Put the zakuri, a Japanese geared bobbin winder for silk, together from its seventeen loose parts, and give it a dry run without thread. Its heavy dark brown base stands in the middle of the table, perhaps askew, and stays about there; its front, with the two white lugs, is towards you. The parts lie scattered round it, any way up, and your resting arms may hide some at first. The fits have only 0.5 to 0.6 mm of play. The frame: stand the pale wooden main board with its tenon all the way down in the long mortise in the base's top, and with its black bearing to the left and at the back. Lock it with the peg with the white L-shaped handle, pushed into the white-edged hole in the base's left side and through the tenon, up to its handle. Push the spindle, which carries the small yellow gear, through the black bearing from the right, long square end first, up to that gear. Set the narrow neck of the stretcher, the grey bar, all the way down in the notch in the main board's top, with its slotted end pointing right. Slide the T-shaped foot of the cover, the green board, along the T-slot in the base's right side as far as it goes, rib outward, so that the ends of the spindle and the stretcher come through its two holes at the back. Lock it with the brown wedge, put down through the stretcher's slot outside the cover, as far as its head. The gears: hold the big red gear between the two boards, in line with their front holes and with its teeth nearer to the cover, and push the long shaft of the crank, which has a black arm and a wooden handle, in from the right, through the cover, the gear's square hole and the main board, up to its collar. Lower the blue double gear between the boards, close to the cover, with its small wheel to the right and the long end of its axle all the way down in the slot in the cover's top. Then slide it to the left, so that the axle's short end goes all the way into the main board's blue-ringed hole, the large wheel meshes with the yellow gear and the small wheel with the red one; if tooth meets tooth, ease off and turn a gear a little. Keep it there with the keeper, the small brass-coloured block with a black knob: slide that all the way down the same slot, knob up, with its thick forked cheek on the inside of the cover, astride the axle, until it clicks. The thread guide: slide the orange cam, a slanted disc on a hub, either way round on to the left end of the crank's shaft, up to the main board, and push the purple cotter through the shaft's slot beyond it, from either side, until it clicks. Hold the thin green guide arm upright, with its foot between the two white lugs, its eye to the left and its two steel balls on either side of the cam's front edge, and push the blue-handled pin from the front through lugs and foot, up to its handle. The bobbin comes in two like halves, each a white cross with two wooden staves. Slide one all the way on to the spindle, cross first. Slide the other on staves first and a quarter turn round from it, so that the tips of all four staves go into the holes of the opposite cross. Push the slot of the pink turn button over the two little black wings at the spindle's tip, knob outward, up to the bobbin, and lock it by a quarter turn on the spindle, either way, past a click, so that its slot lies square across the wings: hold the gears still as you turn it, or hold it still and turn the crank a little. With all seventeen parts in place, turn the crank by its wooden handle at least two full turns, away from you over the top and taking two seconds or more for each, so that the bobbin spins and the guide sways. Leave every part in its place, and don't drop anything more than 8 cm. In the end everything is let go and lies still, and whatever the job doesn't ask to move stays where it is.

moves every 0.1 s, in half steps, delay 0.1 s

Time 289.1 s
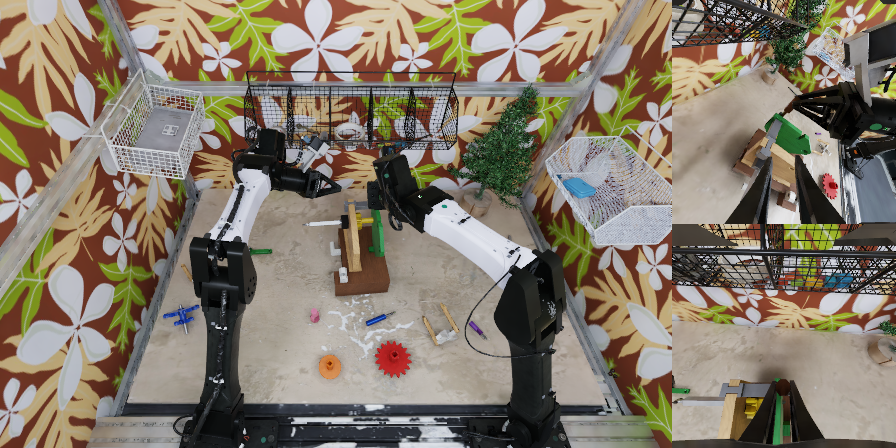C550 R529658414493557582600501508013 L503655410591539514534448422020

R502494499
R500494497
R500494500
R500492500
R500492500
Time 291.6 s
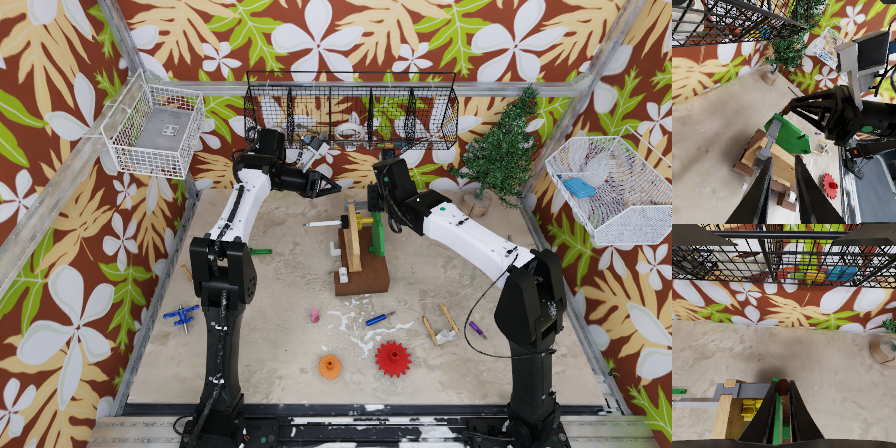C550 R529661414493557582600501508013 L503655410591539514534448422020

R499504493502496499490
R499506493
R501500494
R501506494499498498490
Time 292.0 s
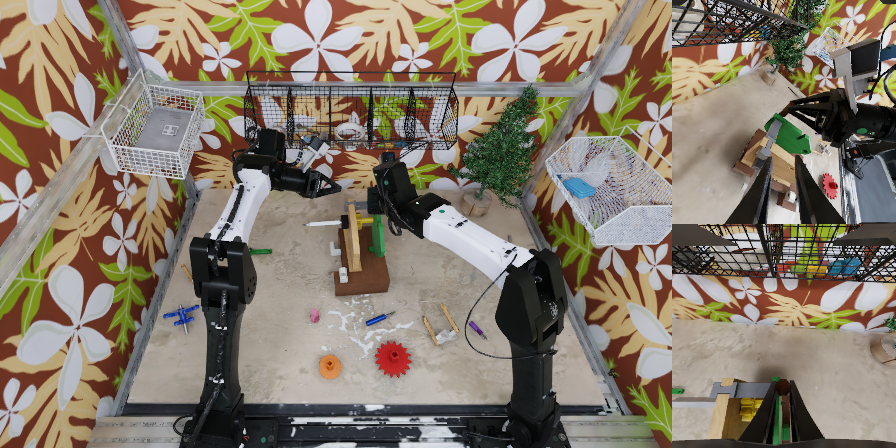C550 R529662414493556582600500508013 L503655410591539514534448422020

R501508492
R501510492
R501510492
R501510494
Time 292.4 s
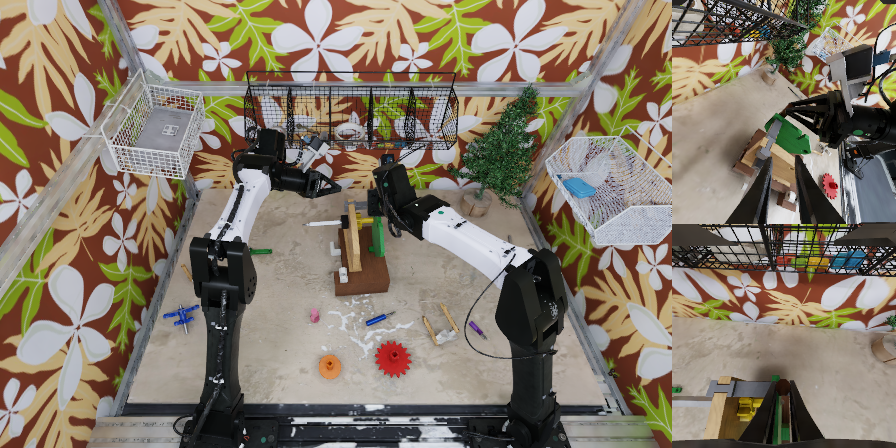C550 R529664414493557582600500508013 L503655410591539514534448422020

R501512494
R502516493
R501520492499498498490
R502520490
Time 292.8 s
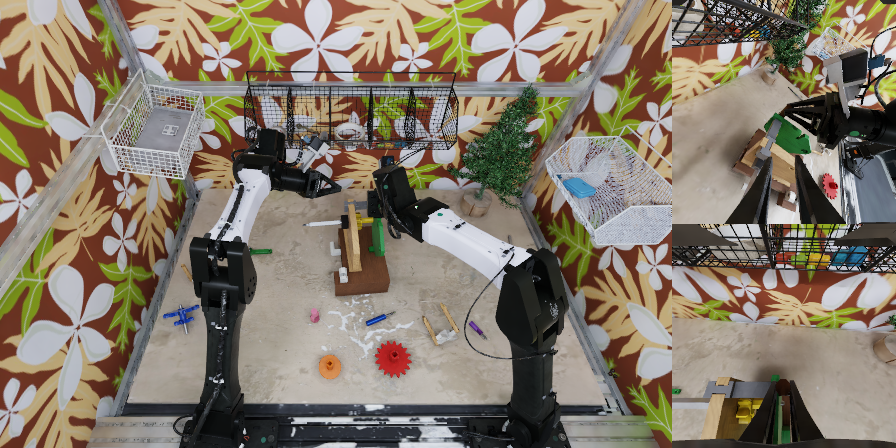C550 R529665414493556583600501508013 L503655410591539514534448422020

R501526489493496495490
R503532487491496495490
R503538485489496493490
R505542483488496492490
R505542483488496492490
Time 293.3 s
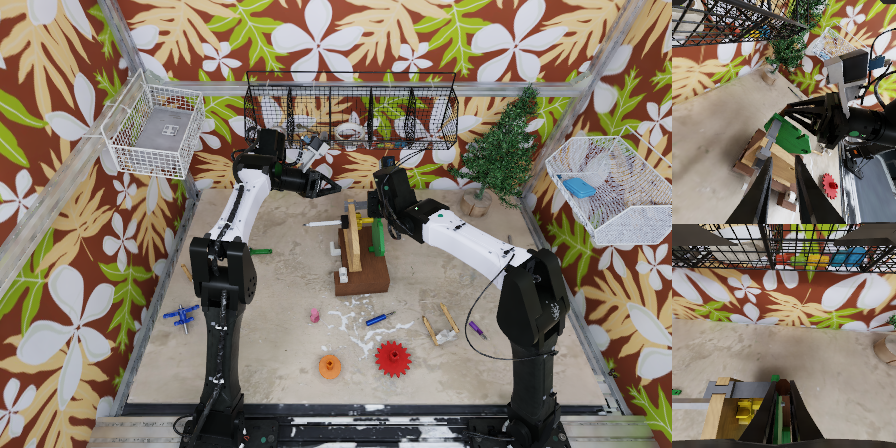C550 R529665414492555583600501508013 L503655410591539514534448422020

R505542483487496493490
R504536486489496493490
R503530487491496495490
R502524490493498495490
R501518492495498497490
R501512494497498497490
R501506494
R499502496500498500490
R500500497
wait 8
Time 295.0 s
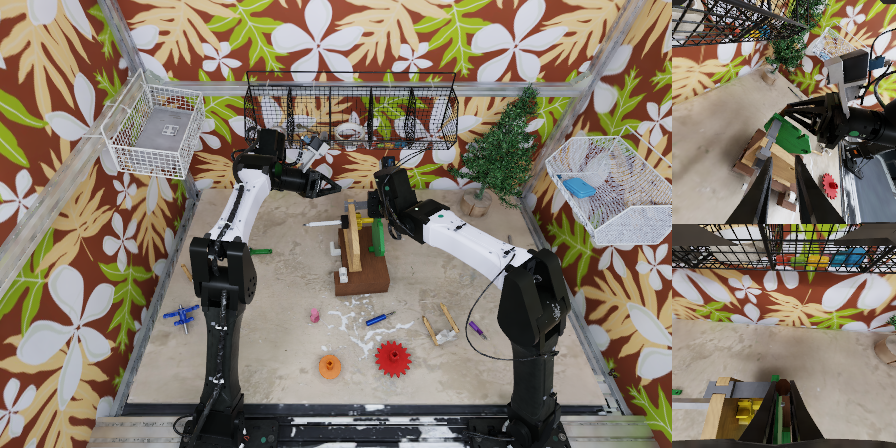C550 R529665414492555583600501509013 L503655410591539514534448422020

hold
hold
R499502498499500498522
R499502498499500498522
R499502498500500500518
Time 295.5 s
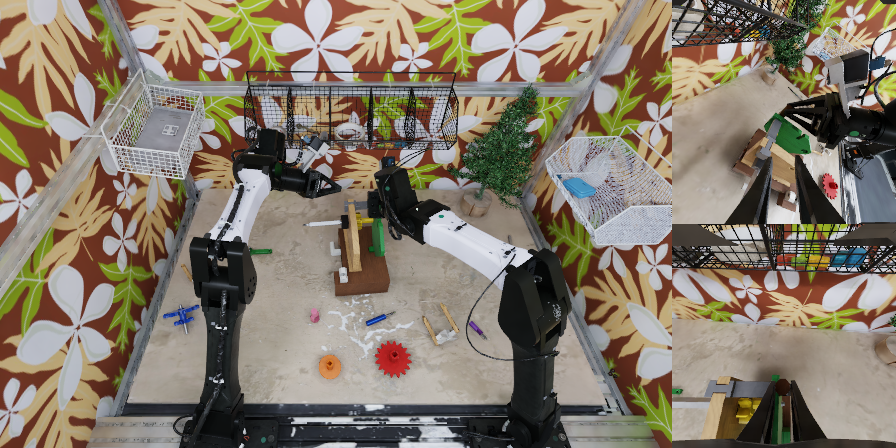C550 R529665414491555583600501509024 L503655410591539514534448422020

hold
hold
hold
hold
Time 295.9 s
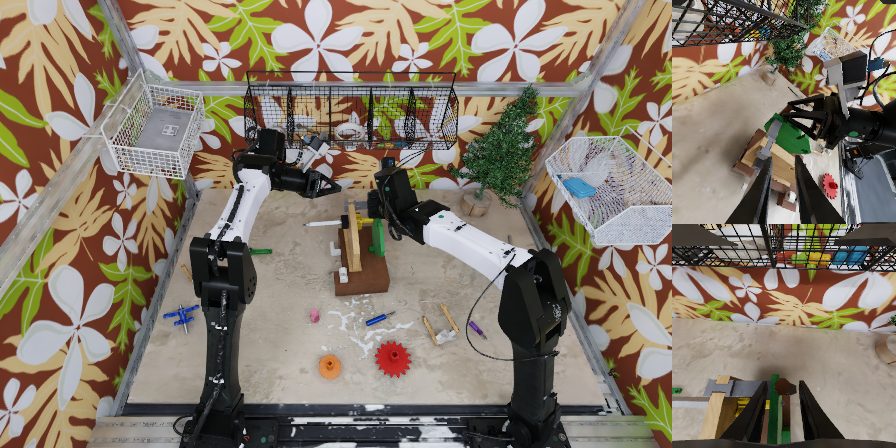C550 R529665414492555583600501509033 L503655410591539514534448422020

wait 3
R506488485502502499506 L487496490503502500481
R508478468502502499506 L474492480507502499481
R511464447500500497500 L450492460516504500494
R509452431499498496500 L431474443529504497500
